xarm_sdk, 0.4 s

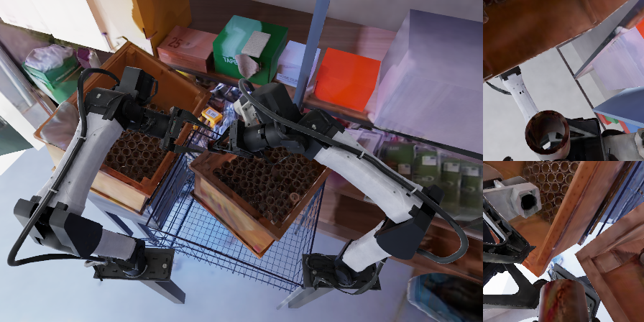R 217 53 1162, 19 77 -61, 23 -63 -74, 29. L 233 105 1168, 2 -89 -45, 83 -24 50, 55. Camera -179 0 1715, 54 1 -84, 4 -100 1
right.set_servo_cartesian([217.3, 53.3, 1162.2, -129.4, -17.4, 0.3])
right.set_gripper_position(270)
left.set_servo_cartesian([232.6, 104.5, 1168.3, 131.8, 47.4, 34.6])
left.set_gripper_position(511)

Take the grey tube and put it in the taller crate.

right.set_servo_cartesian([217.3, 53.3, 1162.2, -129.5, -17.3, 0.3])
right.set_gripper_position(0)
left.set_servo_cartesian([223.9, 76.2, 1149.2, 137.0, 50.0, 40.8])
